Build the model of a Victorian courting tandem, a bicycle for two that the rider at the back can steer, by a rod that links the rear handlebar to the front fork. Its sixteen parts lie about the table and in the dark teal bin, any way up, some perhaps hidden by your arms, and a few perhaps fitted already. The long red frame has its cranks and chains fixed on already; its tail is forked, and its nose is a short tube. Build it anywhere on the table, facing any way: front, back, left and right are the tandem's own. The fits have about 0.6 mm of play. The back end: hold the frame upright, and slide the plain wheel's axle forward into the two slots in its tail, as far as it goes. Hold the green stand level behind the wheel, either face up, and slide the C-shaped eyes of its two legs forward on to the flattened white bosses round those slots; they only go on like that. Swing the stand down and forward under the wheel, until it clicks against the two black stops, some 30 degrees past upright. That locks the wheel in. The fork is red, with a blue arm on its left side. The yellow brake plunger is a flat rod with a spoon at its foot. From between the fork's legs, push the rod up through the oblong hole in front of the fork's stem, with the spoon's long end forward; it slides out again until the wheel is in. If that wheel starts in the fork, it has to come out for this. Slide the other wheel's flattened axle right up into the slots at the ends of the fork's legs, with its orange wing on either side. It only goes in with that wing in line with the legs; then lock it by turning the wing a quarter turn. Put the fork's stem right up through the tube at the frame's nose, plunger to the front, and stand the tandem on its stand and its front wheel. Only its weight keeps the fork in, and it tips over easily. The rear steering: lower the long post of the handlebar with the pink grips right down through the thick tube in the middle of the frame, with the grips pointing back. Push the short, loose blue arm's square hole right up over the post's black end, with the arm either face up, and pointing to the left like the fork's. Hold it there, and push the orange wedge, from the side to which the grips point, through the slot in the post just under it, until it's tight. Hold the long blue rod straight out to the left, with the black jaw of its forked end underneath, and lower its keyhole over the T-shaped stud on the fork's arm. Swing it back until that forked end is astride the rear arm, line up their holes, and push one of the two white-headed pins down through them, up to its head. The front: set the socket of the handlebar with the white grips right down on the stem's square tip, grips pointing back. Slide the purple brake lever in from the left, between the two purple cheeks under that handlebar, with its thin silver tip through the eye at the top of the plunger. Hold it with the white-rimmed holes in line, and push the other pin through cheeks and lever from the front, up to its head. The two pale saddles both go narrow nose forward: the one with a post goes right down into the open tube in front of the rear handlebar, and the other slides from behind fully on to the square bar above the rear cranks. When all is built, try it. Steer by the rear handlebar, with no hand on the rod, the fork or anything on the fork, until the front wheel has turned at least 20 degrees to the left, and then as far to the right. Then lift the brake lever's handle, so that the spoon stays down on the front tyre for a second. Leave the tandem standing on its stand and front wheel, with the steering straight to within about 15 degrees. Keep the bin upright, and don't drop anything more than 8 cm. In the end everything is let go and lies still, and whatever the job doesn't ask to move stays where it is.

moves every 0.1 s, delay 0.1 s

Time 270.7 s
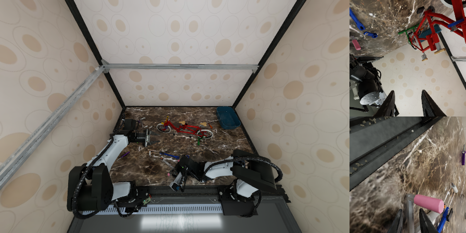C550 R494699290427568504441434547008 L478655331589540521500454589036

R501501499500500500492
R501500500500500500492
R501500500500500500492
R501495500
R501490500
R501484500
R501478500
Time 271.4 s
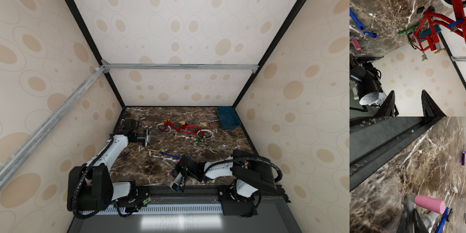C550 R495699290427569504441434547008 L478655331589540521500454589036

R500473500
R498470501
R498476501
R498484501
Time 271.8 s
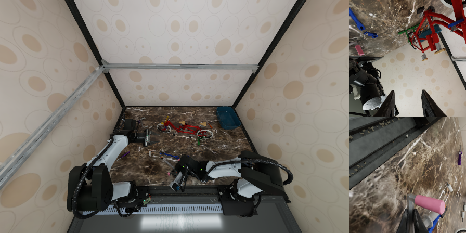C550 R495693290427568504441434547008 L478655331589540521500454589036

R499490500
R499491500
R498489501
R497488501
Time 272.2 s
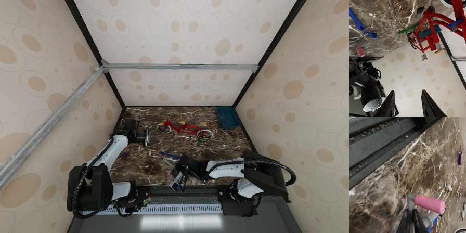C550 R495693290428570504440436547008 L478655331589540521500454589036

R496488501
R496490501
R498495501
hold
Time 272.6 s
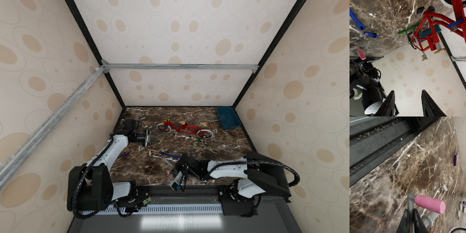C550 R494691290427568504441434547008 L478655331589540521500454589036

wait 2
R499498503499502500492
R499495505497505501492
R497491509495509502492
R496488513493512502492
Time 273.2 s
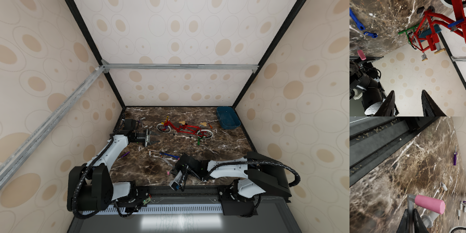C550 R494690290427568504442435549008 L478655331589540521500454589036

R495485516491515503492
R495483518489518504492
R497482521488521504492
R497480522486523504492
